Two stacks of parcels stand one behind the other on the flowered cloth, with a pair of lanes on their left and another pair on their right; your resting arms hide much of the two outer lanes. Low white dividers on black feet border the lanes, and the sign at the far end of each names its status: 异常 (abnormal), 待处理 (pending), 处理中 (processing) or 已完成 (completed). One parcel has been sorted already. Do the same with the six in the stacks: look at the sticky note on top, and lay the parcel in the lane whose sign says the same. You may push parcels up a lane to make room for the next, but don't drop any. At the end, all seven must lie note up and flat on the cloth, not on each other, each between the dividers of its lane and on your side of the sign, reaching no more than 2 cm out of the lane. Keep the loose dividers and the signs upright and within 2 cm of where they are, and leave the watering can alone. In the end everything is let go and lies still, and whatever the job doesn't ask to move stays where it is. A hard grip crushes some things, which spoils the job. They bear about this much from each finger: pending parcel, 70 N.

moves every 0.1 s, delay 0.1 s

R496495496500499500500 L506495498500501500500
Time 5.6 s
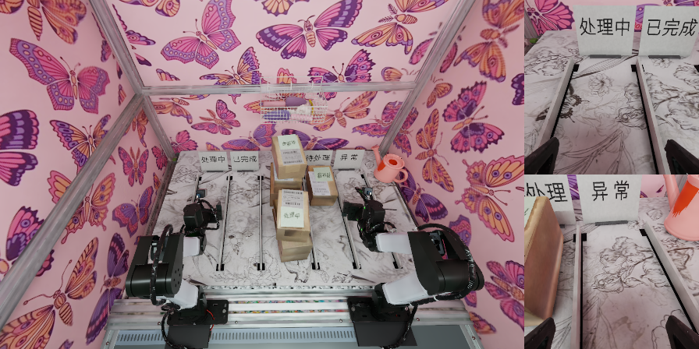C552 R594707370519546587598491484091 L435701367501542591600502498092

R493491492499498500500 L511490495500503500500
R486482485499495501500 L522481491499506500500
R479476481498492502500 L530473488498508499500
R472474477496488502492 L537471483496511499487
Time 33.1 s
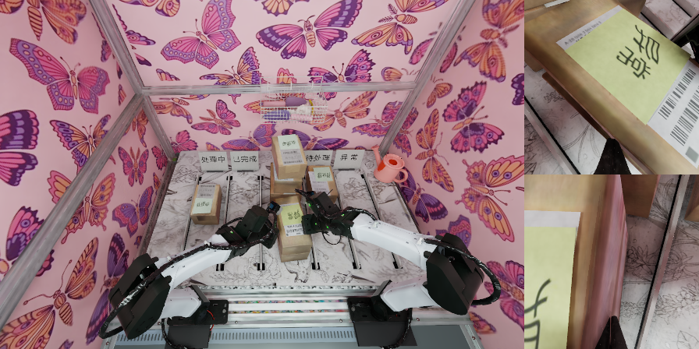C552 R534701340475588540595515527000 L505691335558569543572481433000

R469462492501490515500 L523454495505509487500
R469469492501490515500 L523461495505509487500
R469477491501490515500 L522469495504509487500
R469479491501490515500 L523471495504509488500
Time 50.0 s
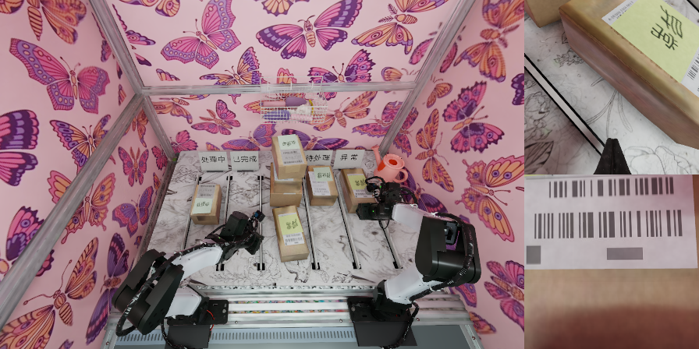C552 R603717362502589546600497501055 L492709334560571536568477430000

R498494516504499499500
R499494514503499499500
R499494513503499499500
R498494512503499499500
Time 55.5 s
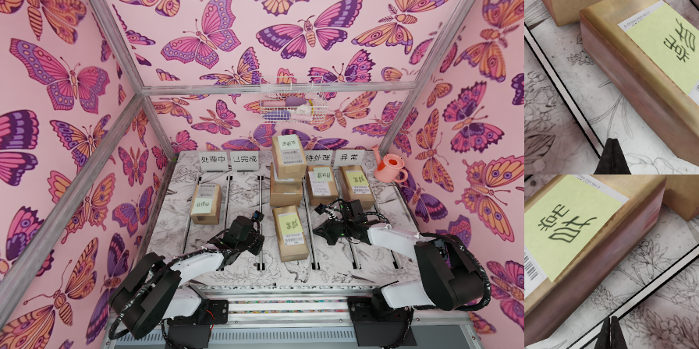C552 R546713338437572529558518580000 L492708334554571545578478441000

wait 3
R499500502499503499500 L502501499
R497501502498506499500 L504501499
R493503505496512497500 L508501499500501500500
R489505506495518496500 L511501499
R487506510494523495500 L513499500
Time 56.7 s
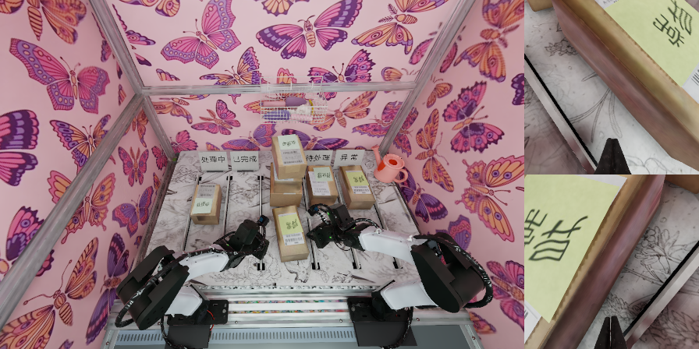C552 R540717335451581532576522561000 L497712331554573541576478439000

R495500520498523496500 L514488510503500497500
R494499517499520496500 L514489509503499498500
R494501513498519496500 L514490508503500498500
R496502511498516496500 L513491507503500498500
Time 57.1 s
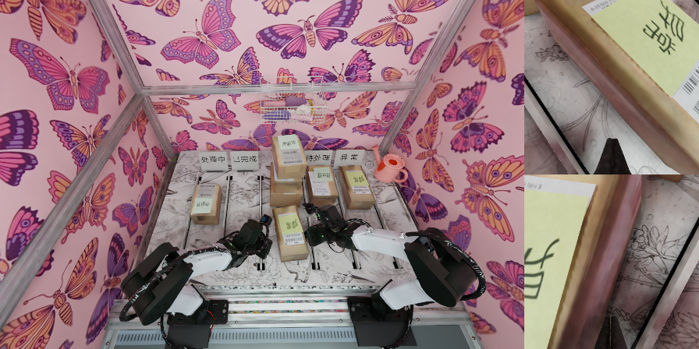C552 R537719337460584537587521545000 L500712331555573541576477438000

R497501510498516496500 L511491508502499498500
R495501510498515496500 L513491508502499498500
R496500509499512497500 L512490508502499498500
R498499509501509497500 L509491507502499498500
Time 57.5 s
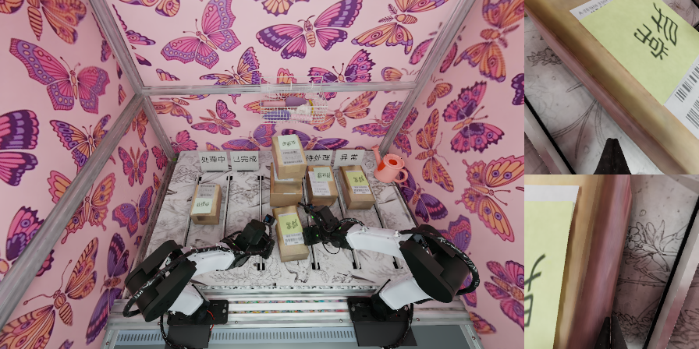C552 R535719337467587537592520534000 L502712331555573541575478438000

R500499508502506498500 L506491507502499498500
R499498508502504498500 L505491507502499498500
R499498508503503499500 L505491507502500498500
R498497508503503499500 L505491507502500498500
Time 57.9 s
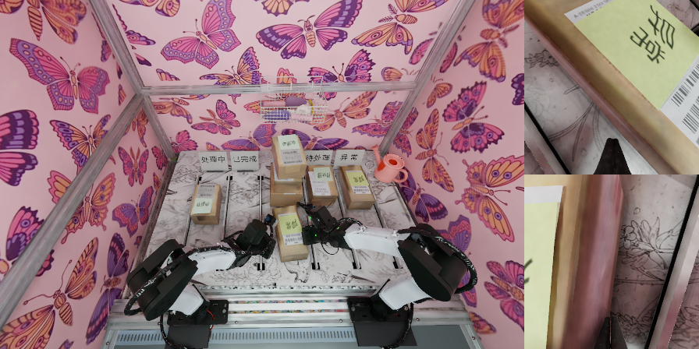C552 R535720338469588538593520529000 L503711332555572541575477438000

R498497508503502499500 L505492506
R498497507 L503495504
R499498504 L501499502
hold
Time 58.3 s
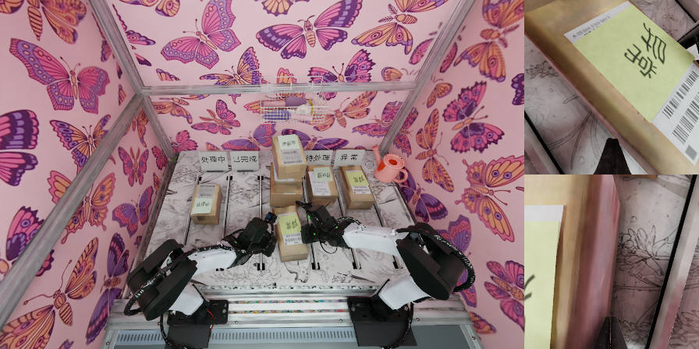C552 R535719339472587540594518528000 L504709333557571543575477438000

hold
hold
R497500500 L504499500
R495500499 L507499501
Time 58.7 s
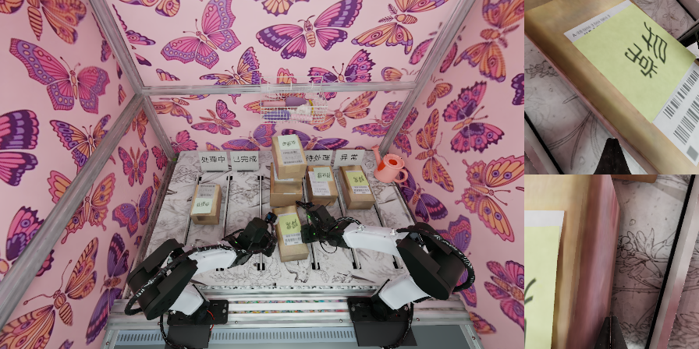C552 R535719340472587541594518528000 L504710333556571542575477438000

R493500499 L510499502
R492500499 L511499501
R485497498499497504500 L516492501502501496500
R478493496499495507500 L521486501503503493500
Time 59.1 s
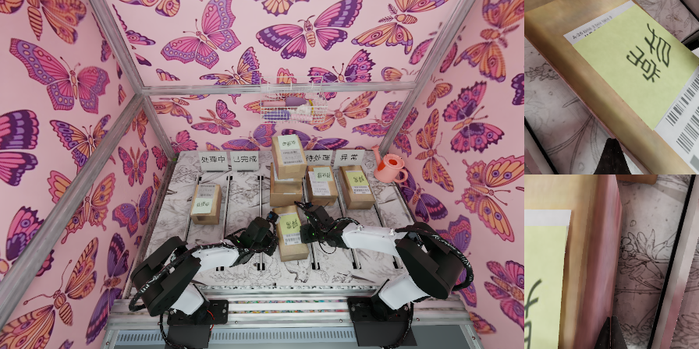C552 R535719340473587542595516527000 L505710334555572543576479439000

R474490496499493510500 L524479501504506490500
R469486495500491513500 L528473501505508488500
R469485496500490513500 L529471500506508487500
R468484495500490514500 L529469500506509486500
R468477495500490514500 L528465499505509486500
R469471494500490514500 L527461498505509487500
R469464495500490514500 L528453498505509487500
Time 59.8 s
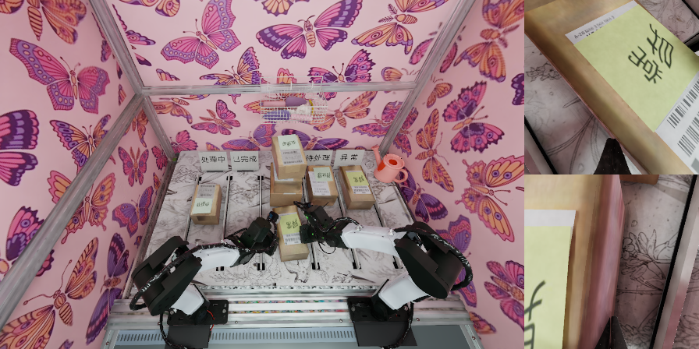C552 R534719340473587541595516527000 L505710334554572544577479440000

R469456495501490514500 L528445499506509486500
R469460495501491514500 L528449499506509486500
R469467495501491514500 L528456499506509486500
R469474495501491514500 L528463498506509486500
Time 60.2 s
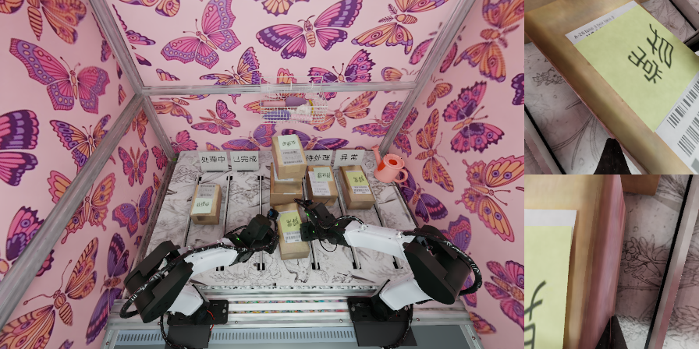C552 R534714340473587541595516527000 L505705334554572544577479440000

R469477496501490514500 L528465498505509486500
R469477496502490514500 L528465499506509486500
R469477496502490514500 L528465498506509486500
R469477496501491514500 L528465499506509486500
R469477496501491514500 L528465499506509486500
R477478493501491513500 L532464498506508487500
R484479491501491512500 L535462497506507487500
R494476487500491512500 L543461494506506487500
R502475485500491512500 L549460492505506488500
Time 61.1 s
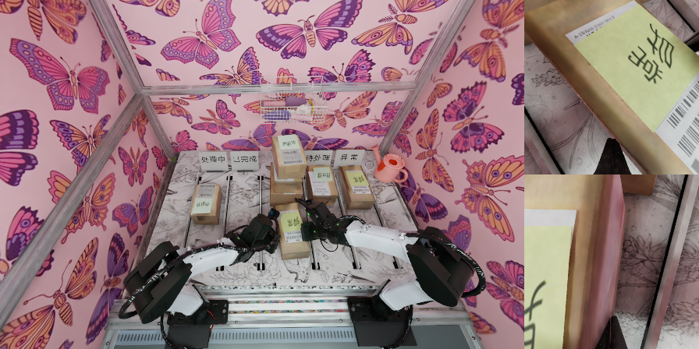C552 R536713339474587541595516527000 L507704334554572544577479440000

R511475482499492511500 L556458490504507488500
R516476481499492510500 L558458490503507488500
R510480481498492510500 L552462490503507488500
R511482481498492510500 L553463490503507488500
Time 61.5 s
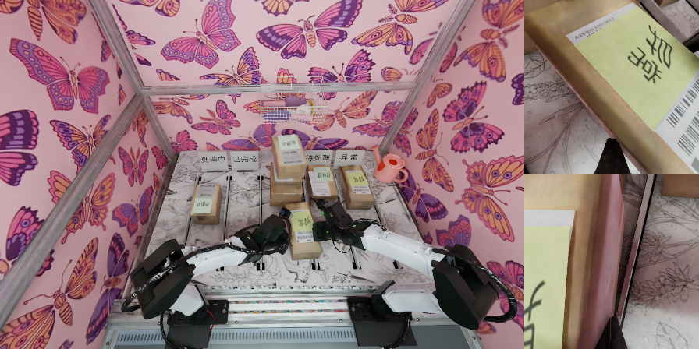C552 R546708337474587542595517524000 L517698332555571544576480438000

R515485480497492509500 L554465490502507489500
R521485479497492509500 L559465490502508489500
R509488482497491509500 L547468491502507489500
R509491482497491508500 L548471491502507490500
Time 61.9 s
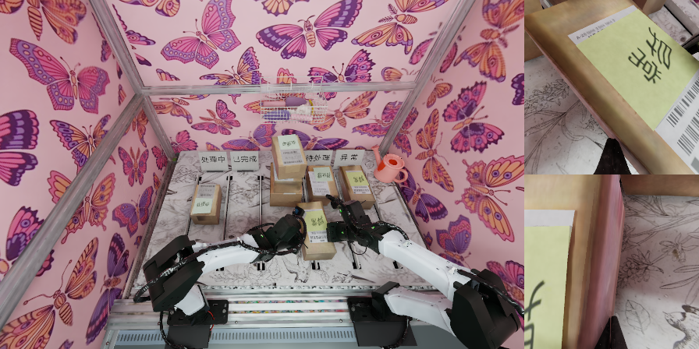C552 R557704335474586543596518521000 L528694331557570543574479436000

R513493482497491508500 L551473490501507491500
R523491481497493509500 L561471491502508490500
R511492483498492509500 L550473491502507490500
R509492485498491509500 L549475491502508490500
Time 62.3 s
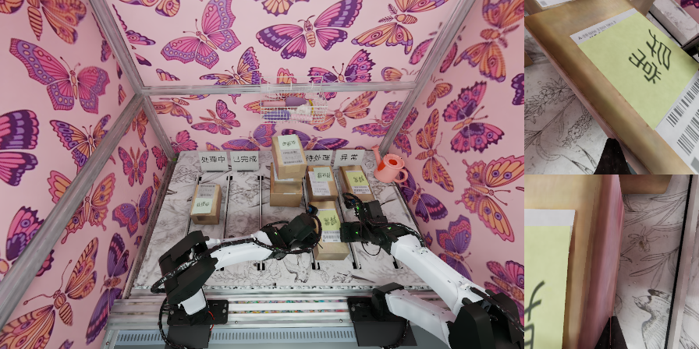C552 R568701333476587543597518517000 L539691331559569542572478434000

R511491486498491509500 L551477490501508491500
R515489488499492510500 L556476492501508491500
R515487489500491510500 L557476491501508491500
R514487491501490510500 L556477491501508491500
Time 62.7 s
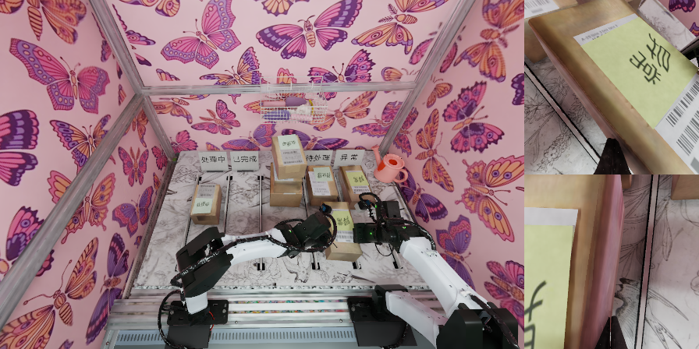C552 R577701332477588542597519513000 L548691331560569540570478432000

R516490492501490511500 L559479491501508491500
R517493493500491511500 L561483491501508491500
R516494493500490512500 L561484491501508492500
R515496495501490512500 L561487491500507492500
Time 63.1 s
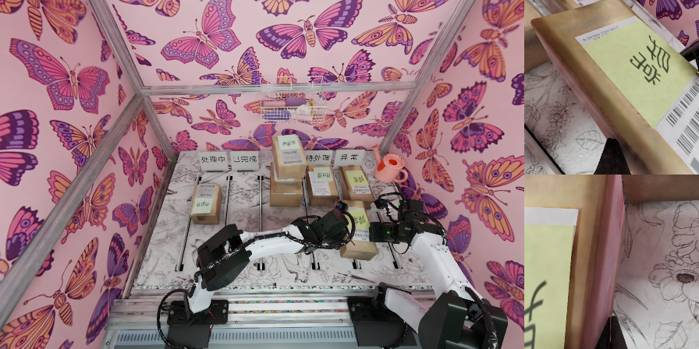C552 R593700332479588543598519508000 L564689332563568539568477430000

R513497497502489513500 L560489491500506492500
R510499498502489513500 L558492491500506492500
R496497497503489513500 L544490488500506493500
R491500497503490513500 L538493489500505493500
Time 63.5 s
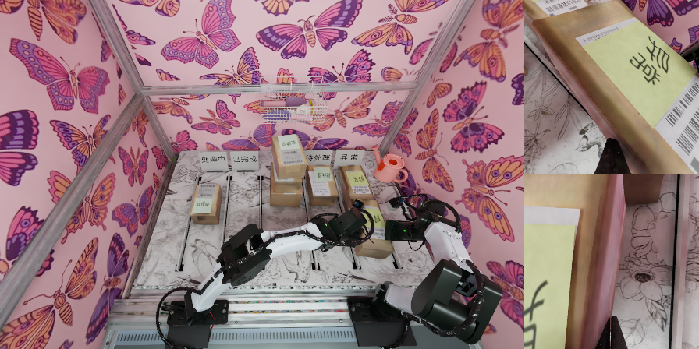C552 R606701334480588542598519507000 L576691334564567538566477429000

R487502497503491514500 L534495488500505493500
R489504499503492515500 L536496490501505492500
R487504499503492514500 L534496490501505492500
R480499498503493514500 L528491489501505492500
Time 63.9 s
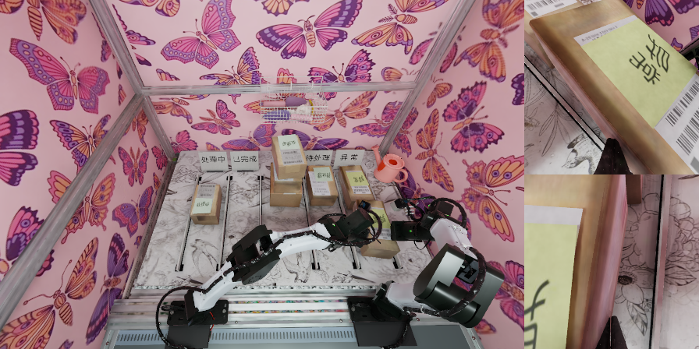C552 R613705335479588542598519510000 L584694335564568537566477429000

R477498496503493514500 L525489489501505492500
R474499495502494515500 L524488489501505491500
R474502494501494516500 L525490489502505491500
R474504493500495516500 L525490489502505490500
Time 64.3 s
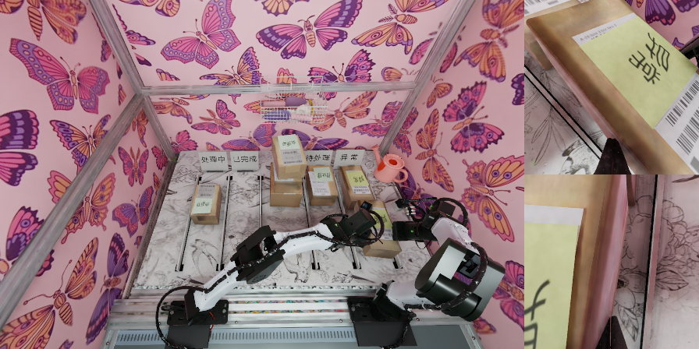C552 R615706336479588543598517512000 L585696336564568537566477429000

R473505492500495516500 L526489490502505490500
R473505491500496516500 L527488490502505489500
R473504491500496516500 L526487490502505489500
R471502490500496516500 L524485489502505489500
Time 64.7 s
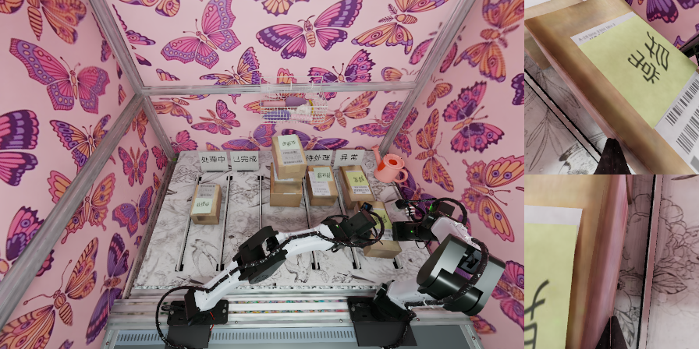C552 R616708336479588542598517513000 L587699336564568537566477429000

R470500490500496516500 L523483489502505490500
R469499489500496516500 L523482489502505490500
R469499489500496517500 L523481489502505490500
R469499489499496517500 L522481488502505490500
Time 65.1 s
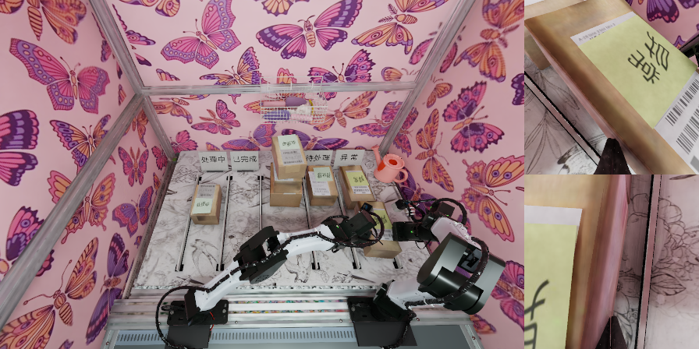C552 R617709337479588543598517513000 L587699337564568537566477429000

R468499489499496517500 L522481488502505490500
R468499489499496516500 L521481489502505490500
R468499489499496516500 L521481489502505490500
R467504493499495517500 L521487493502503489500
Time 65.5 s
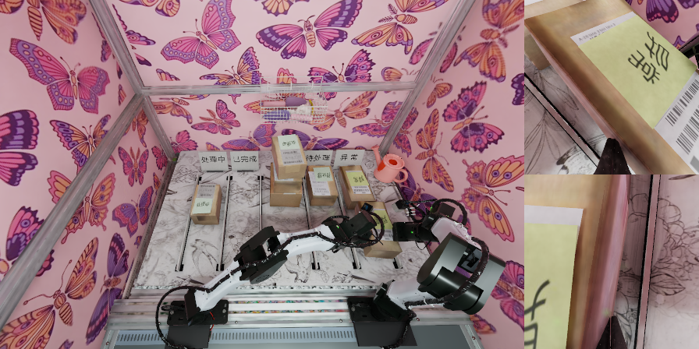C552 R617709337479588543598517513000 L587699336564568537566477429000

R466510498499495518500 L522492497502502489500
R466514499499494519500 L522498498502501489500
R465514498499495518500 L521500498502501489500
R465509497499495518500 L520496498502502489500
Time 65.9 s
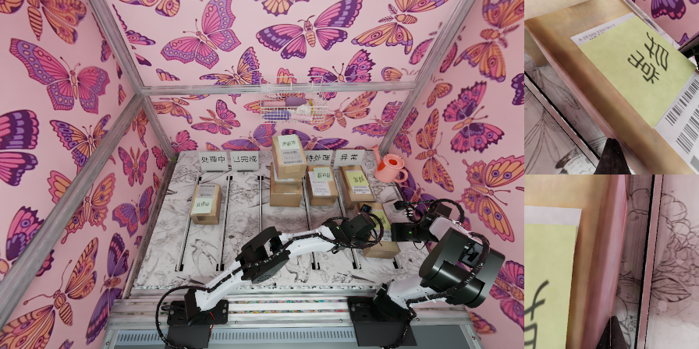C552 R617713338477588542597519513000 L588703337563568538567477430000

R465503496500495517500 L520490497502502489500
R464502494499496518500 L519490496502503489500
R464502492499496518500 L518491494502503489500
R464503491498496518500 L518492494502504489500
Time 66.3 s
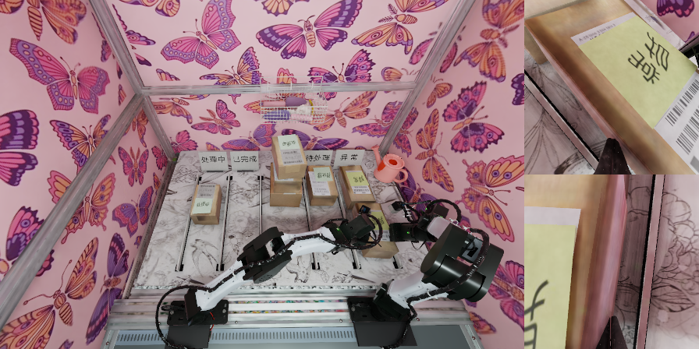C552 R617716339477588542597518514000 L588706338562568539569478431000

R463505490498496518500 L517495493501504490500
R464505490498496518500 L517496493501504490500
R464504490498496518500 L517495493501504491500
R464501490498496518500 L517493493501504490500
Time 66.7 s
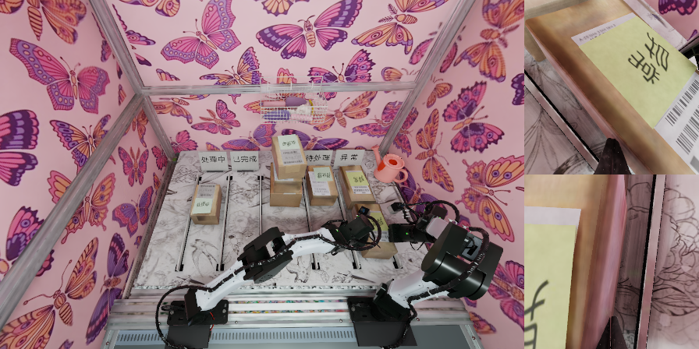C552 R617717339477588543597519514000 L588707338562568540569478431000

R464499490498496518500 L517490493501504490500
R464498490498496518500 L517489493501504490500
R463498489498496518500 L517489493501504491500
R463498490498496518500 L517489493501504491500
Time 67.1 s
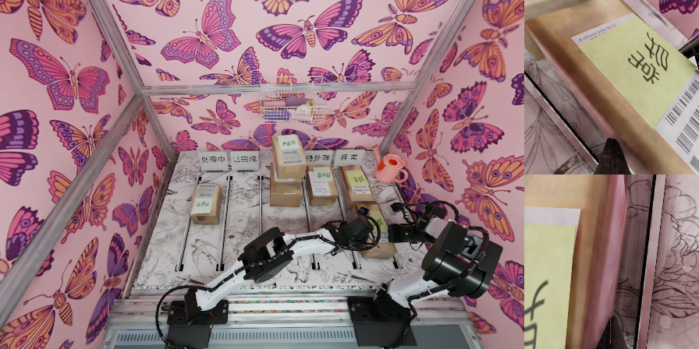C552 R617718339477588542597519514000 L588708338562568540569478431000

R463498490498496518500 L516489493501504491500
R463498489498496518500 L517489493501504491500
R463498489498496518500 L517489493501504491500
R472496493499497514500 L510487495501503492500
R482495496500498511500 L504486498501502494500
R493494499501499506500 L495485501501500496500
R504493502502500502500 L487483504501499499500
R506488505502500501500 L481478505
R508482507502500500500 L477472506
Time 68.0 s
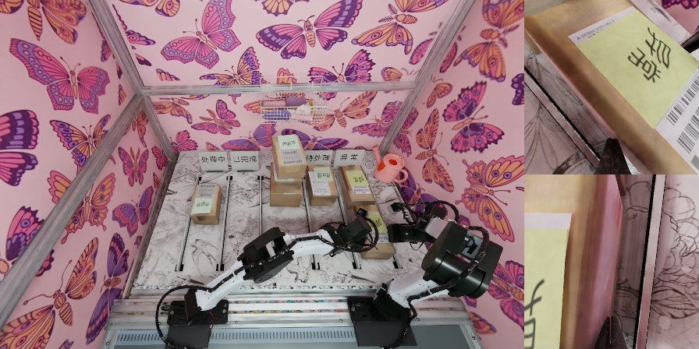C552 R617718339477588543597518515000 L587710337562568539568477431000

R507469511501499500500 L467464506
R505458513 L457461509
R500454513500497502500 L451462511
R494456511500497503500 L451464512
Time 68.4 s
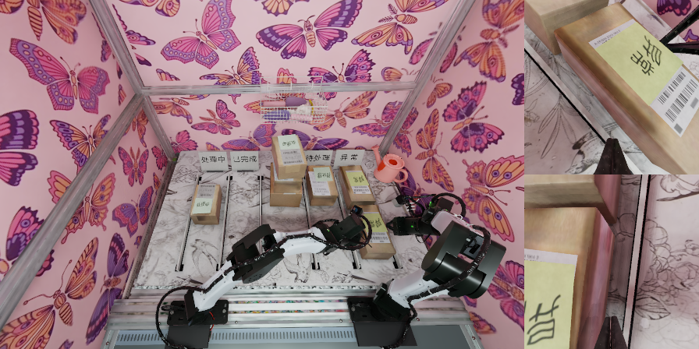C552 R621709344479587545597516515000 L579702337564567539568476430000

R488459507499496504500 L452469511
R488469503498497504500 L462481507
R486469505499497505500 L461483506501500503500
R484469507499496505500 L458483505501500504500
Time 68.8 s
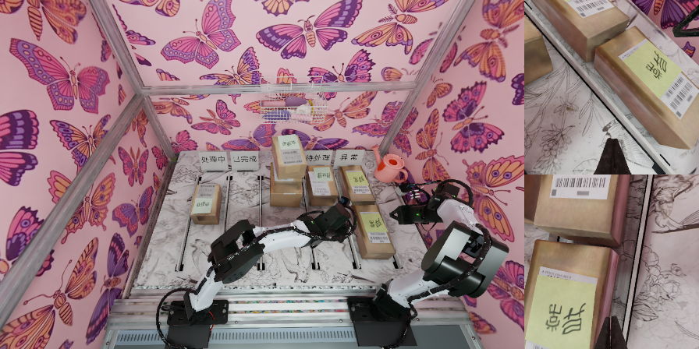C552 R621698349477587544597516520000 L567693340564565541568476431000

R482465510500496505500 L451481505501500504500
R485472508500497505500 L457482506501500504500
R482475507500497506500 L456483505500500505500
R479476508499496507500 L454487503500500506500
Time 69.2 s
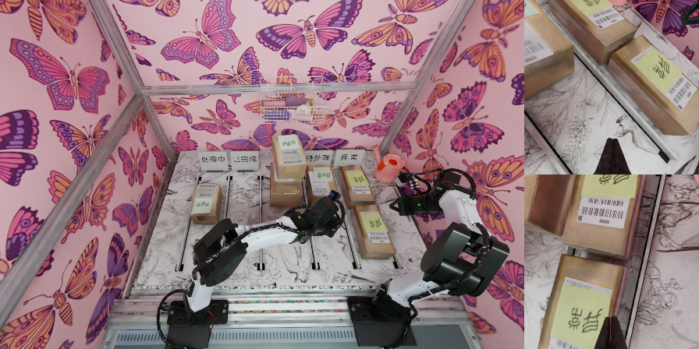C552 R618690353476586545596514525000 L558687342565564542568476431000

R476471512500495507500 L447490501499500507500
R480476510500496506500 L454493501499500507500
R478478509500496506500 L455491501499500506500
R476479509500495507500 L453492500498500507500
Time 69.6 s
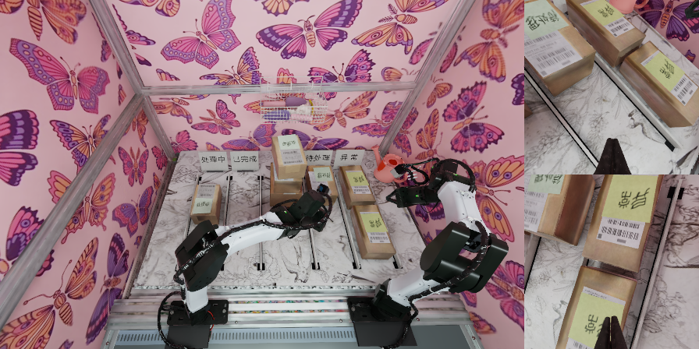C552 R613682357472585544594515530000 L548680345564563543569477431000

R472475513501494506500 L447492500497500508500
R477478510501496506500 L454494500498500507500
R475479510501495506500 L455494500498501506500
R472479511500495506500 L453496499497501507500
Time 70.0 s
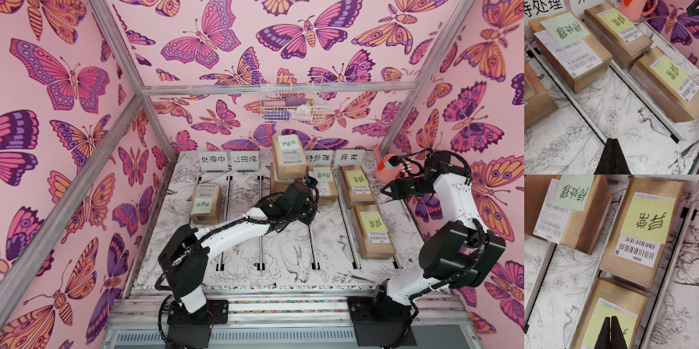C552 R606675362468584544592516537000 L536672348563563545570478432000

R468477514501494506500 L449495500497501507500
R473481510501495506500 L456496500497500507500
R473482509501495506500 L458495500497501506500
R471482511500495506500 L458495501496501506500
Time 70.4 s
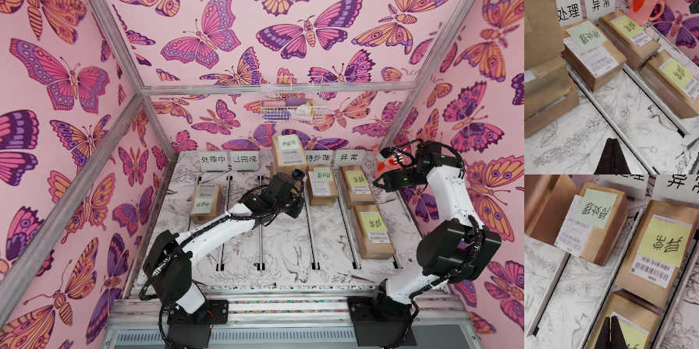C552 R598670366463582544588516544000 L525667351562563546571480433000

R466481514501494506500 L457491502497501506500
R461480515502493506500 L455485507497500505500
R460481514502493506500 L458481509498501504500
R459481515501493506500 L459482510497502504500
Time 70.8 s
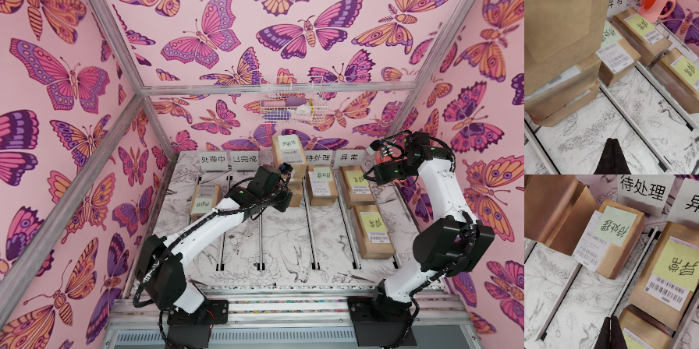C552 R588665371458580543584516551000 L515663355560565546572481434000

R470485512501495505500 L467490503497502504500
R470486511500495505500 L470493503496503504500
R468487511500495505500 L471496506495503505500
R465486513501494505500 L473494508495502504500
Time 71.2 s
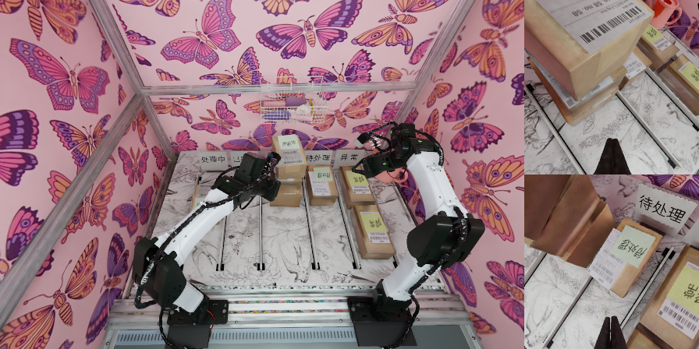C552 R579661376454579542580516557000 L507658361559565547573481435000

R461487512501494505500 L472496515494501504500
R461487513501494505500 L475501515492501504500
R459487514501493504500 L476501518492501504500
R469490511501495504500 L480503510492501504500
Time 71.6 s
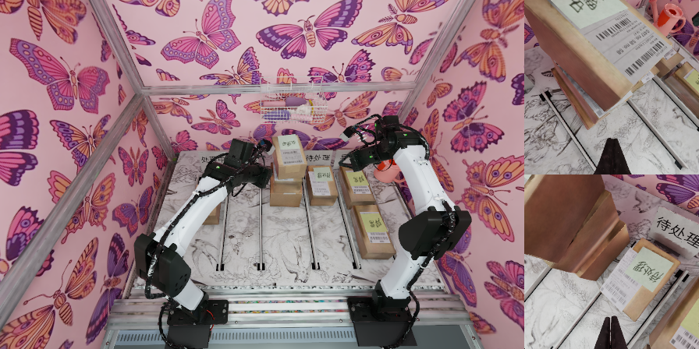C552 R567658380450577540575516564000 L500651368559565548574482435000

R470493509500495504500 L485504510492502503500
R472495507500495504500 L489506510491502503500
R469493510501494504500 L491507514492501503500
R471495508501494504500 L489509512492500503500
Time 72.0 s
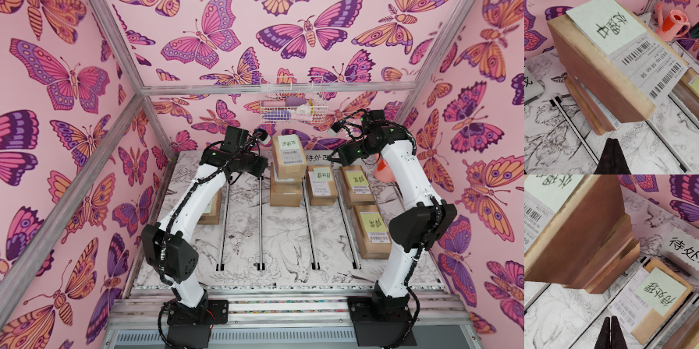C552 R555656385445575538570515570000 L496647378558566548574481435000

R477496506500496503500 L490510506492500503500
R483499503500496503500 L493512501492500503500
R486500501500497503500 L495514499492500502500
R488502500500497503500 L497517497492500502500
